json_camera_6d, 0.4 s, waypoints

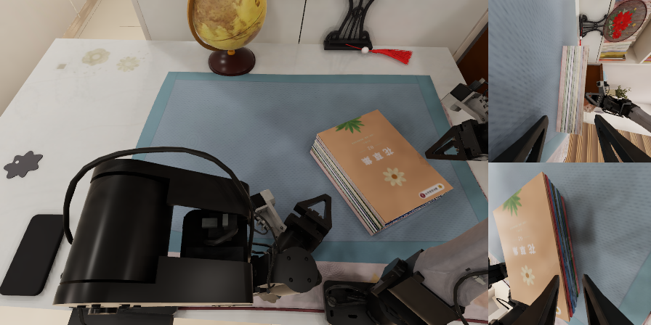R 403 -20 549, -45 28 85, 89 1 46, 34. L 146 94 518, 62 -54 56, 13 -64 -76, 69. Camera 548, -2 -51 -86
{"right": {"position": [0.403, -0.020, 0.549], "rotation": [-0.119, -0.960, 0.255, 0.887, 0.013, 0.461], "gripper": 0.034}, "left": {"position": [0.146, 0.094, 0.518], "rotation": [-0.772, -0.542, 0.333, 0.125, -0.642, -0.756], "gripper": 0.069}}

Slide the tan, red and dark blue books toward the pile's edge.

{"right": {"position": [0.398, -0.022, 0.542], "rotation": [-0.100, -0.965, 0.244, 0.856, 0.041, 0.515], "gripper": 0.034}, "left": {"position": [0.146, 0.094, 0.518], "rotation": [-0.771, -0.543, 0.333, 0.127, -0.643, -0.756], "gripper": 0.068}}
